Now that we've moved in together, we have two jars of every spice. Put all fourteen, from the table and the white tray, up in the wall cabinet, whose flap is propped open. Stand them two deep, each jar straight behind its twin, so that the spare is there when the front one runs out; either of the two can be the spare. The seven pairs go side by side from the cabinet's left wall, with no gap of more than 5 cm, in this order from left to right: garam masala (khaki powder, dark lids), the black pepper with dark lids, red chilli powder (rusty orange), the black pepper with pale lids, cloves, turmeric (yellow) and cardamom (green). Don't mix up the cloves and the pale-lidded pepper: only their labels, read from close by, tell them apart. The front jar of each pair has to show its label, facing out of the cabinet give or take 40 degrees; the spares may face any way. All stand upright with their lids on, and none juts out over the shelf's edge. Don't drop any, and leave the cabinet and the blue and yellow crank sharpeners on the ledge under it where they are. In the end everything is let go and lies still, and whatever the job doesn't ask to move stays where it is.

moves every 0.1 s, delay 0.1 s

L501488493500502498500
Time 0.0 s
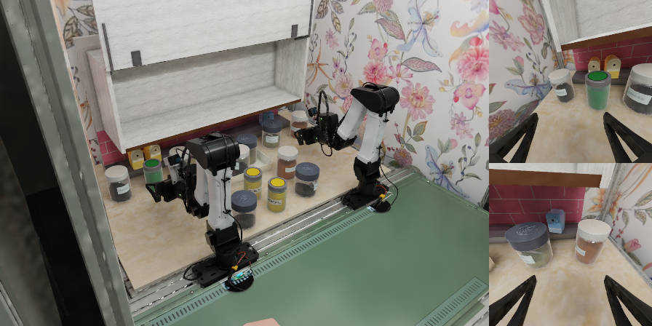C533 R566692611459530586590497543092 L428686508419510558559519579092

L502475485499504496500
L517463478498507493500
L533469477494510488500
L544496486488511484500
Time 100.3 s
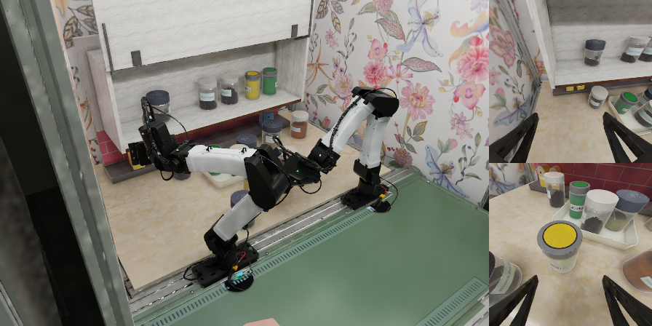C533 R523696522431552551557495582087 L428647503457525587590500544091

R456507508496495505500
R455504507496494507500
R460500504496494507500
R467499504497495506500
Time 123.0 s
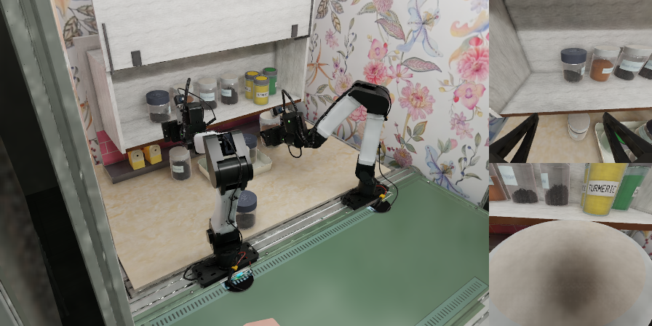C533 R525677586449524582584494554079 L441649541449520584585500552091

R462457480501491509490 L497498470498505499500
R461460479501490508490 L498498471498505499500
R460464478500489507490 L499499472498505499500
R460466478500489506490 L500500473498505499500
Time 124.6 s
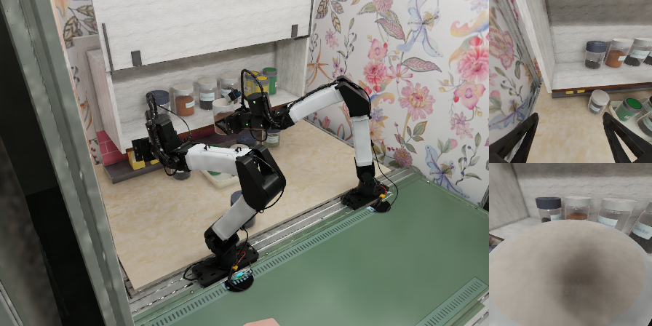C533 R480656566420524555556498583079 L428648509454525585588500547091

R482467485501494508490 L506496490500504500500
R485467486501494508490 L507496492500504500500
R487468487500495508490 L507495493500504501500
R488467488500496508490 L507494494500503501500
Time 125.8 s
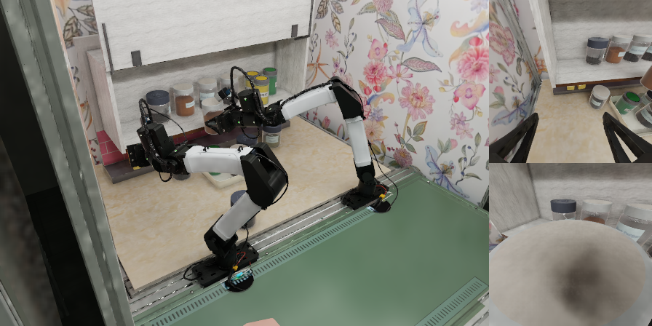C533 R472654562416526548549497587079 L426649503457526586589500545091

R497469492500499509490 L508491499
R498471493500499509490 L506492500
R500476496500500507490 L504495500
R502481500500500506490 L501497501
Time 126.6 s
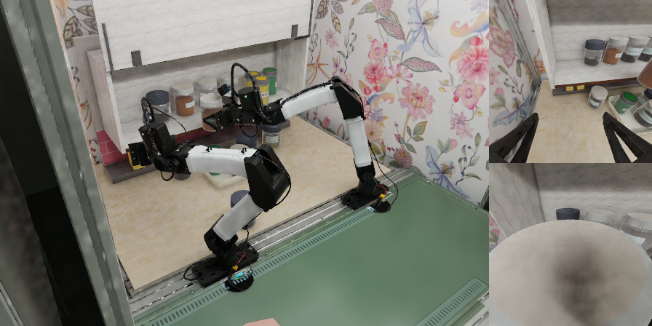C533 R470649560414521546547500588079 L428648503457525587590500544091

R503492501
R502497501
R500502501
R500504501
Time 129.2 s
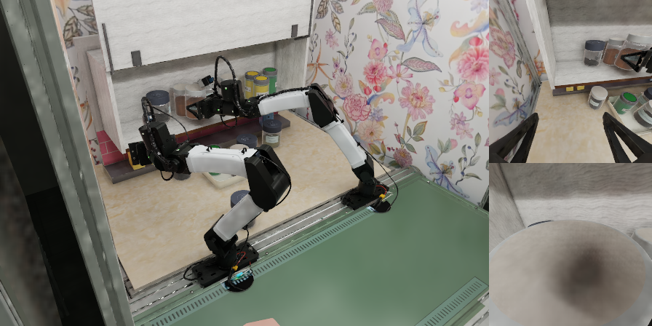C533 R453648582414515549550503586079 L428647503457525587590500544091

R496533503500498495514
R496532503500498495514
R497530503500498495512
R497536503500498493500
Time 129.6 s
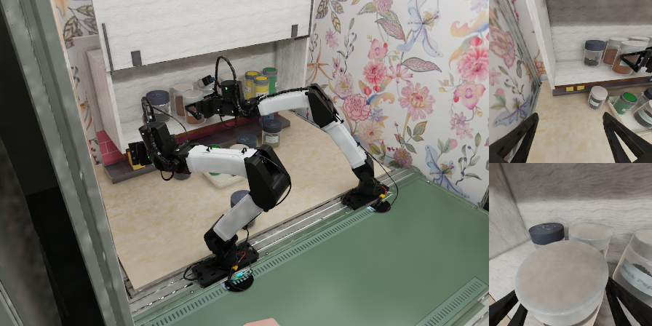C533 R452647582414513549550504587091 L428647503457525587590500544091

R498539503499498491500
R498541503499498490500
R505533491499498491500
R512521479499498494500
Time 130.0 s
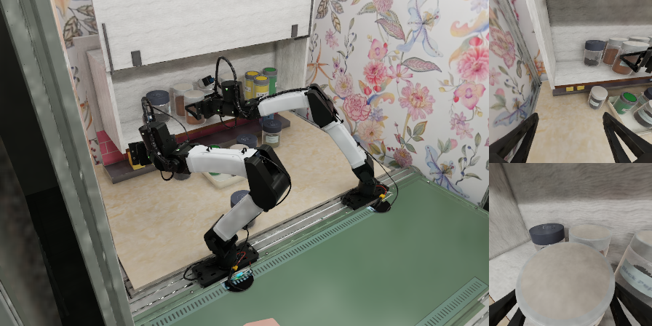C533 R452649583414513549549503587091 L428647503457525587590500544091

R524505474499498497500
R533478471
R538470469499502504500 L500505503500502500500
R538471470498505505500 L501510505501503500500
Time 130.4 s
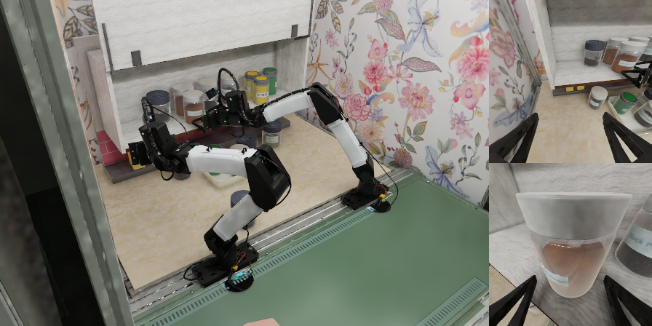C533 R460659577414523546547499588091 L428647503457525587590501544091

R537481471497511503500 L503519510501505500500
R537491472497514501500 L504531514500507498500
R538498474496517500500 L506541517499508497500
R538504476495520499500 L508544520500510497500
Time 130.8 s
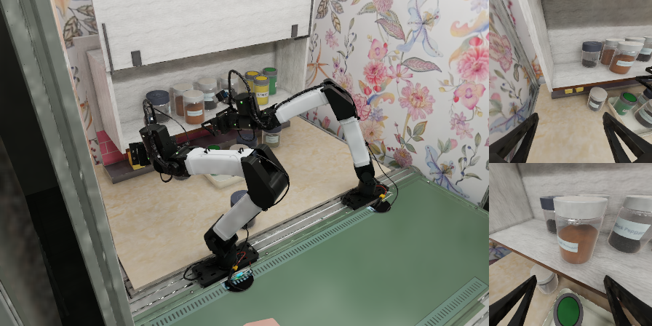C533 R470659567418524551553499585091 L428650505460522589591502540091

R539507479495523498500 L509543521501511499500
R534505485495522498500 L508536518501510500500
R534509485495523497500 L509536519502510501500
R536513485494525497500 L510536521503511502500
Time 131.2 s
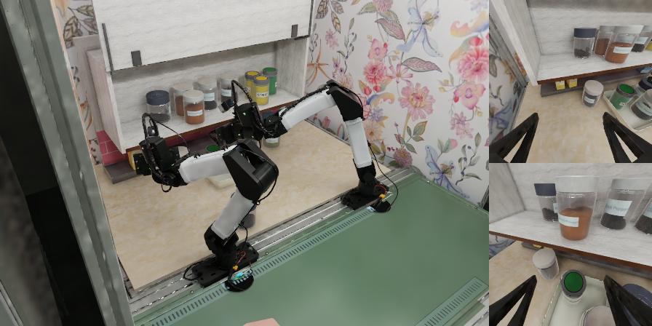C533 R477664558428530562565500576091 L429662511469523592595500532091

R532510488495522497500 L511533518502510501500
R532512486495522497500 L511535518502510501500
R531513486495524497500 L511533518503510502500
R527512488496521497500 L511531516502509501500
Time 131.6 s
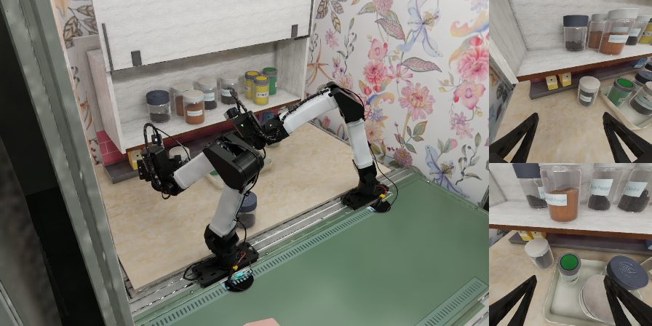C533 R484669553441536572578502563091 L431672517478521595597500522091

R528520485496522495500 L513536516501510500500
R533526484496523494500 L513534518503511502500
R530522487497521494500 L513532515502510501500
R532520486498520494500 L514533513501510500500
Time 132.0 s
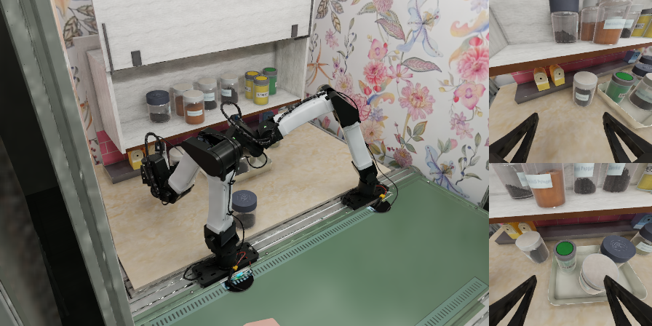C533 R488674547455543578588505548091 L432682523487520597599500513091

R532516489499519494500 L514526511502509501500
R531512491500518495500 L513525512502509501500
R530510492501516495500 L512524510501508500500
R526504496503512495500 L509514507501505501500
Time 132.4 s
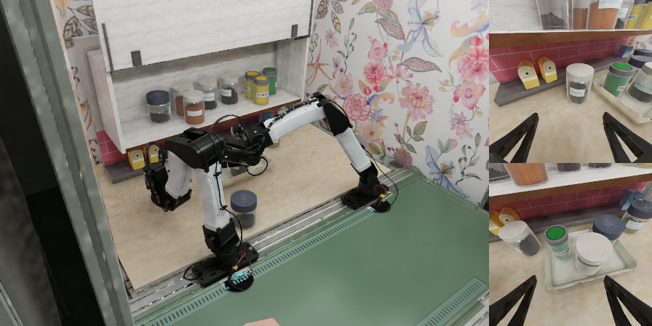C533 R492681542469550581594505533091 L435691527495519598600499505091

R523501497503510495500 L507510506502505501500
R521499498504508495500 L507511506501504500500
R518498497503507495500 L507515506500504499500
R517500495503505495500 L508517505499504498500
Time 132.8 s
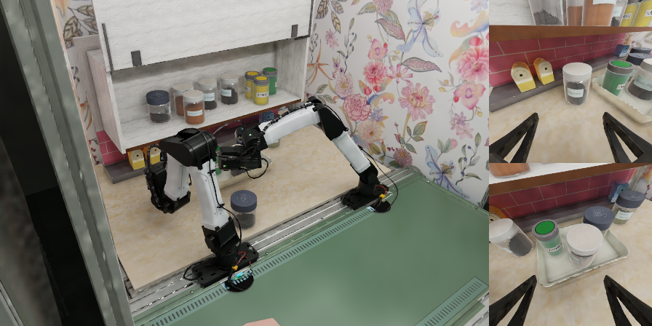C533 R495684541477552582597506524091 L435692529498516599600502502091

R516500495503505495500 L508516504499504498500
R516501494503505494500 L507516504499504498500
R515501494502505494500 L508516504499504498500
R514500496502503494500 L508514502499503498500
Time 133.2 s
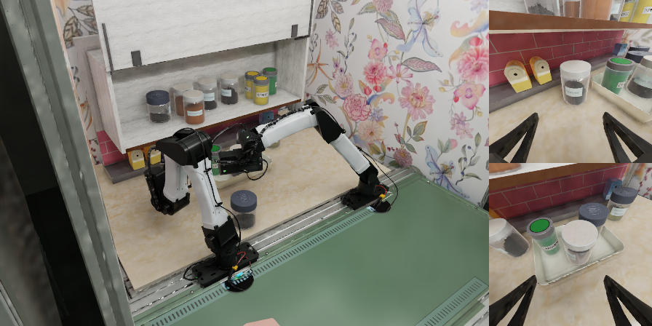C533 R497685539481552583598507519091 L436695531501515599600502499091

R514497498503502494500 L507512501498502498500
R512495499503501494500 L507510500498502497500
R511495499503500494500 L506510499498502497500
R510495499503500494500 L507510499498502497500
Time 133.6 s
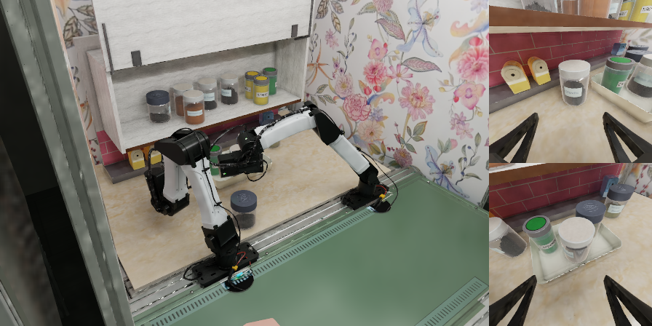C533 R498686539483553583598507516091 L436695532502515599600503498091

R509496499503500494500 L506511499497501497500
R508496500503500495500 L506510499497501497500
R506498501503500496500 L505509498498501497500
R504499502503500497500 L503508498498500497500
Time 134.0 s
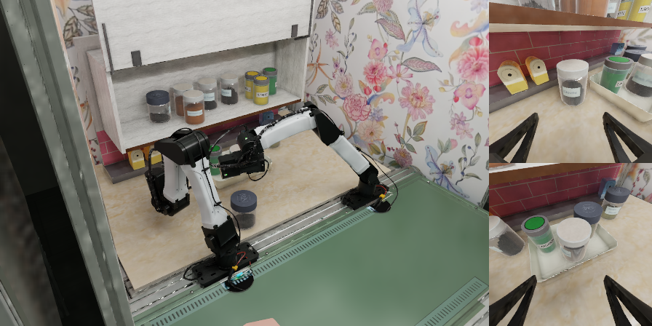C533 R499685538485553584599503516091 L437696532503515599600502497091

R502499502 L503507498498500498500
R500499501 L502503498
R499497501 L501502498
R499497501
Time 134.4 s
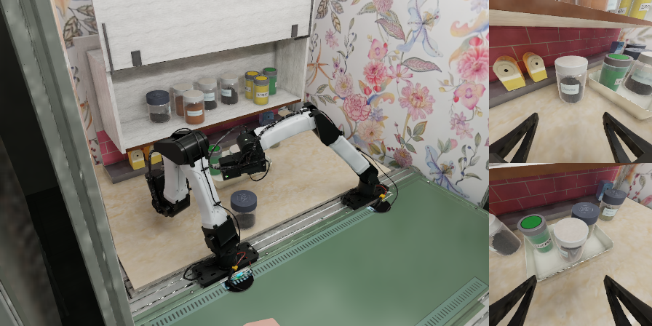C533 R501685538486552584599500516091 L438698532504516599600500496091

R499498500
hold
hold
hold
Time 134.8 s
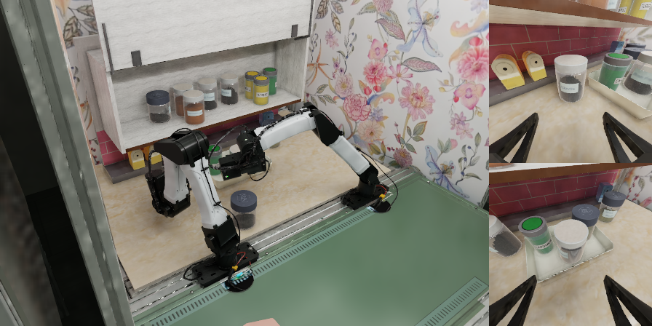C533 R500685539486551585599500516091 L438698531504517599600500496091

R498506514
R496512527
R496516538
R494512543
R490505542498500505500
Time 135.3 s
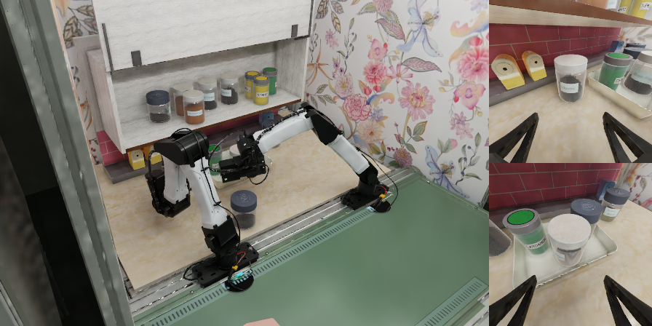C533 R501693545489551586599495516091 L438698531504517598600500496091

R487502537498499507500
R487503536499498507500
R488506534499498506500
R488508534499498505500
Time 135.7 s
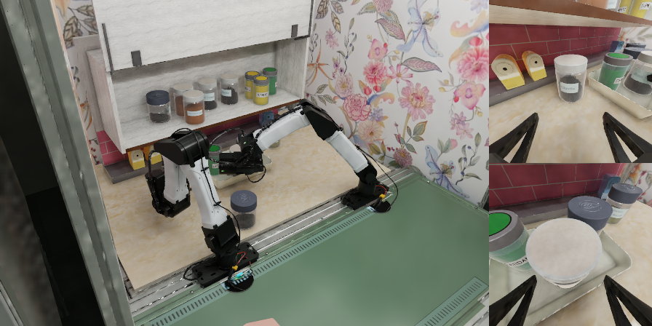C533 R500699557490551586599496514091 L438698531504517598600500496091

R488503528499498505500
R489502522498498505500
R491499512498498504500
R493498506498498503500
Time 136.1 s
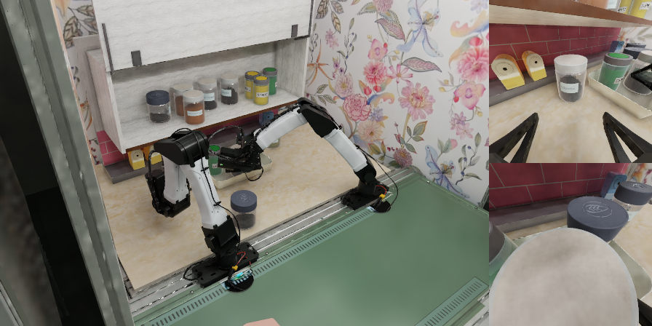C533 R498701566489550586599497514091 L438698531504517598600500496091

R496499503497498503500
R497499503497499502500
R498499502497499502469
R498499501497499502469
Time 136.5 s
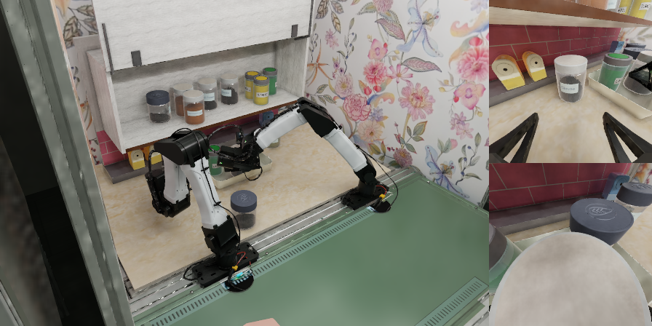C533 R497701567488549586599498515085 L438698531504517599600500496091

R498499501497499502482
R499499501497499502482
R499499500497499502482
R497488494498499504490
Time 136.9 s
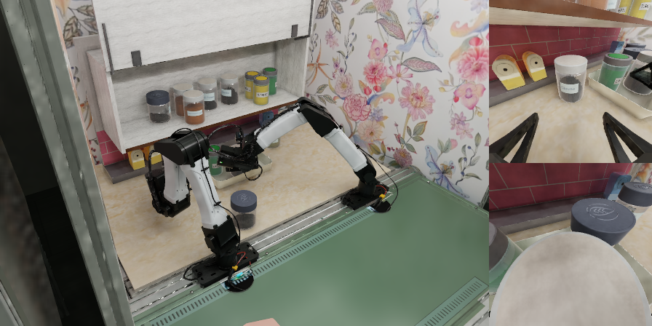C533 R497701567487550586599498516080 L438698531504517599600500496091

R495477489499499505490
R496465489500499504490
R497452492501500504490
R497442491502497503490
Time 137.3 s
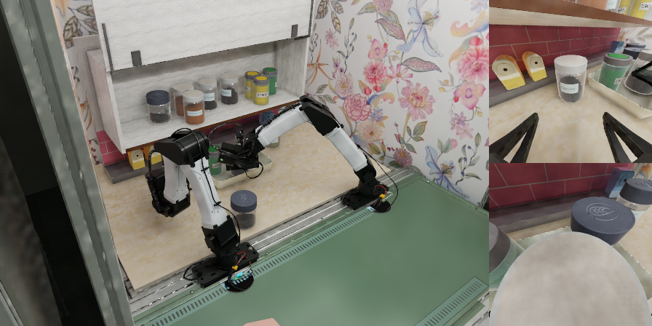C533 R497699566486553583599499517080 L438698531504517599600500496091

R498439489503494502490
R500436490503488501490
R498433492504482501490
R498437498504478500490
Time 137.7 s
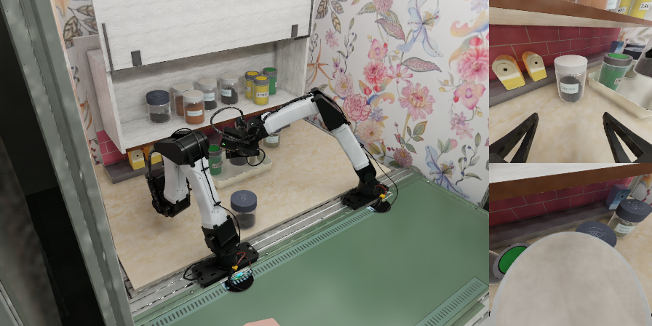C533 R496684564479554582597502524080 L438698531504517599600500496091

R495442502505475501490
R491450506504474501490
R490457509504473501490
R488459510504472501490
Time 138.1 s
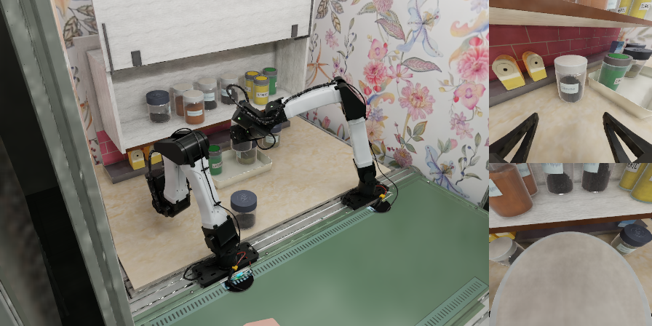C533 R498668564460554574588501547080 L438698531504517599600500496091

R487460508504471502490
R486458508504470503490
R486458508504470504490
R487459508503470505490
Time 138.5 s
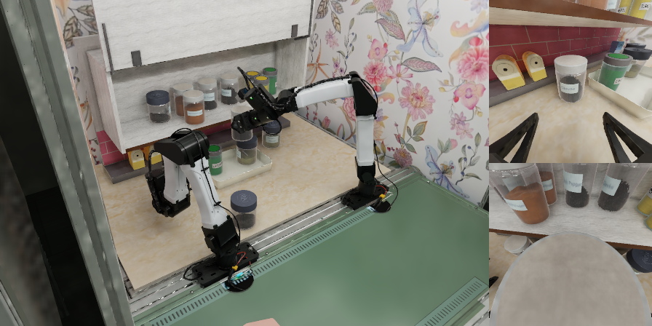C533 R498660568444555561573499568080 L438698531504517599600500496091

R488459508503469505490
R488459507503468505490
R487455506503468506490
R487452503503470507490
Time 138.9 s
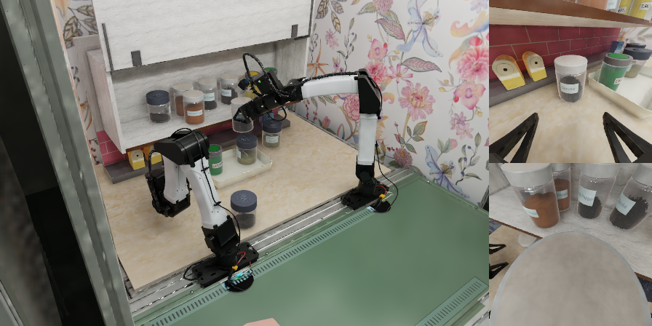C533 R498654574430557543553500585080 L438698531504517599600500496091

R488455501503473507490
R489468495503480506490
R490482492502487504490
R490491492502492502490
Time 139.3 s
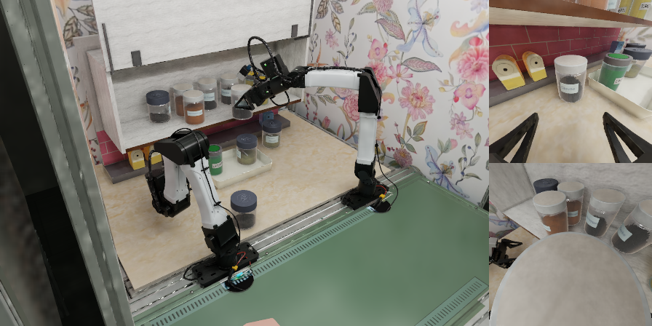C533 R497644578421553529535501594080 L438698531504517599600500496091

R491491494501495503490
R491489497502497503490
R490488499502498504490
R491488500502499504490
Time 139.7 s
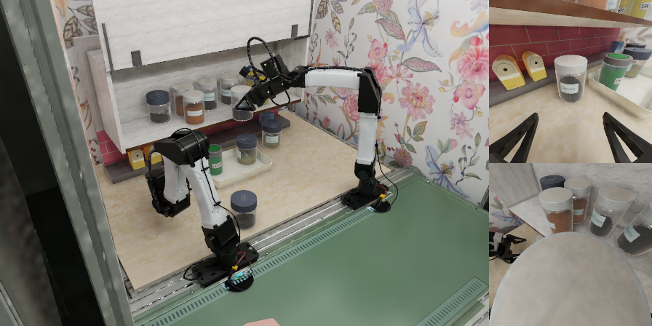C533 R497644576420554525530501595080 L438698531504517599600500496091

R492492500501499503490
R494496499
R496497499
R497497500
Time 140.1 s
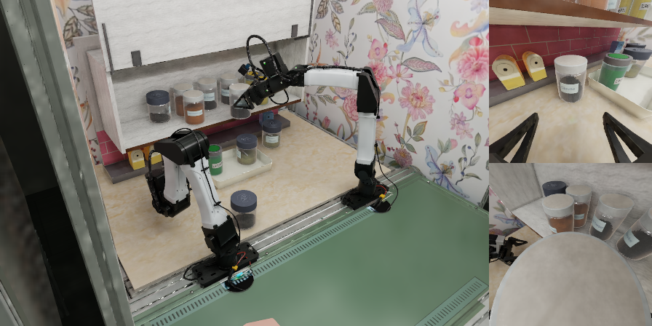C533 R496643576419553525529501596080 L438698531504517599600500496091

R499496500
R499498501
hold
hold
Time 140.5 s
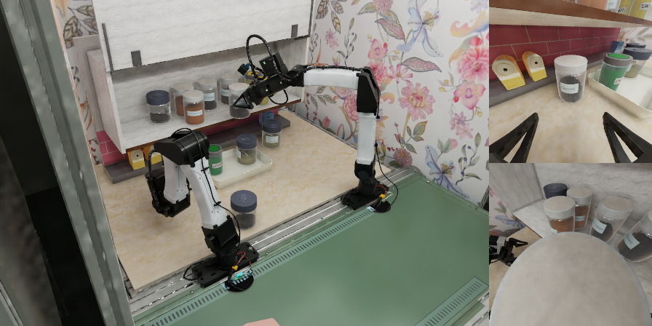C533 R495642576418552525529501596080 L438698531504517599600500496091

hold
hold
R491500510 L501503515
R482500520 L502506530
R478502525 L500508539500499499500
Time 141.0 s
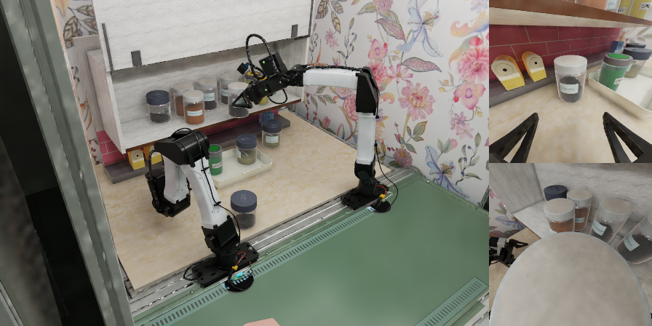C533 R493641577417550525529501596080 L438698533504516599600501495091

R479510527 L498513542499497498500
R482516529500501498490 L495516539499496497500
R482518529 L495516540499495498500
R483519528499500497490 L495516541499496498500
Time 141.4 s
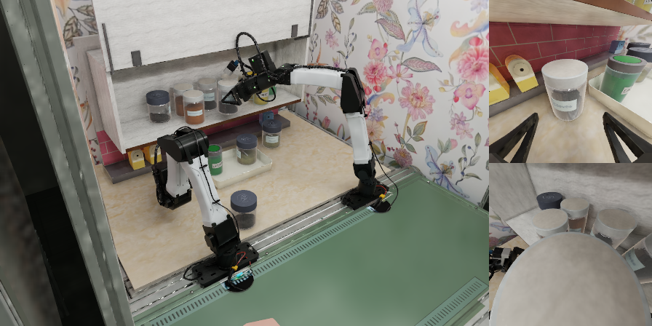C533 R483642585417549525529501596080 L440700546507516598600501493091

R482514527 L495515540499496498500
R483512527 L495515539499496498500
R489512521499500497490 L495517530498495497500
R494514516499500496490 L496518524497496496500
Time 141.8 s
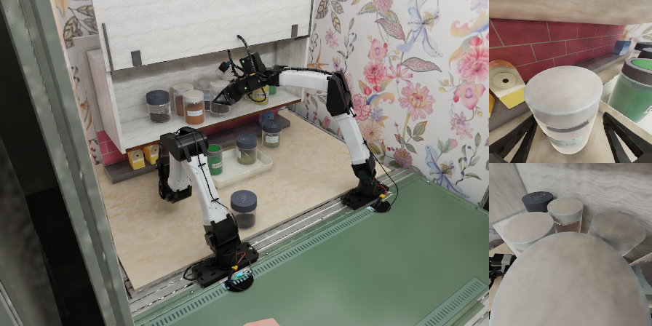C533 R475645593416548525529501596080 L440701558507515599600503493091

R500520509498500495490 L496516514497496496500
R504523506498500496490 L495514508497496497500
R506522504498500496490 L496513504497497497500
R506523505499500496490 L497512503498498497500
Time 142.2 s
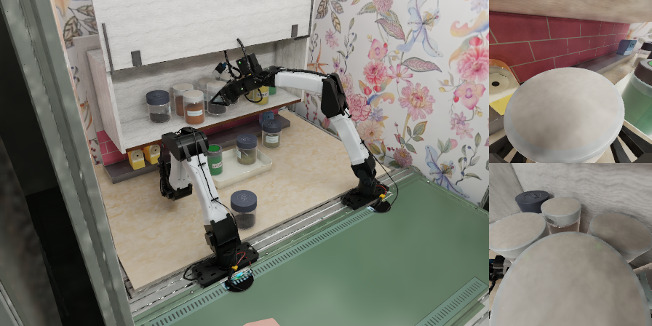C533 R473648595416549524528501596080 L440703562505515599600502495091

R506516505499500497514 L498512504498498497469
R506510505500501498514 L498511504498498498469
R506508505500501498511 L498510503498498498482
R507511505499501497500 L500510501498499498482
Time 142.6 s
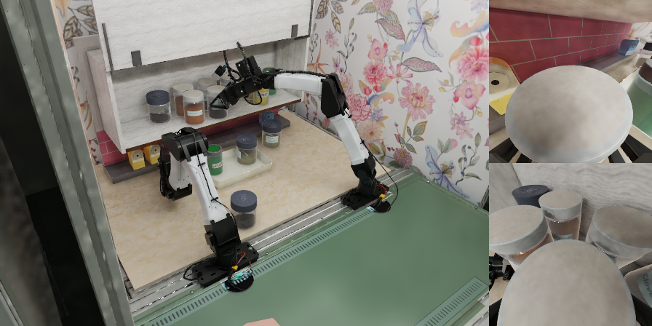C533 R472650595416549524528500596091 L439703563504515599600501495079

R508513504498501496500 L500510499498499498481
R509514504498501496500 L501510498497499498490
R517507500499501497500 L499504489498500500490
R525496495 L497498480498500501490
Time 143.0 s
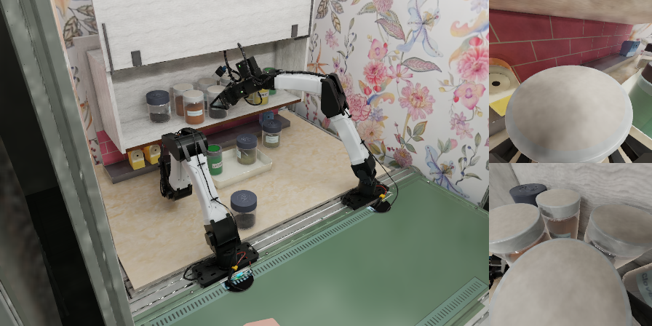C533 R473652596417550524528501596091 L439703563504514599600501496079

R534485490 L497495467
R539472488502500503500 L497492457
R543473487502501505500 L501486455499499501490
R543479488502502505500 L506479458500498501490
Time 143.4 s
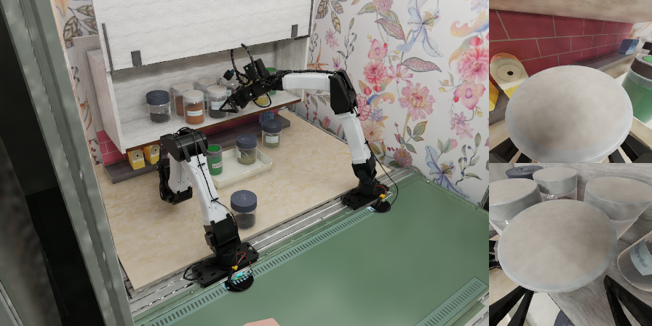C533 R484653593419554524529501596091 L438703555501516599600501498080

R541491492502504505500 L519471467501498501490
R538498496502506505500 L526462475502498501490
R537501499502507505500 L528455481504497502490
R534502501502508506500 L528445490506495504490
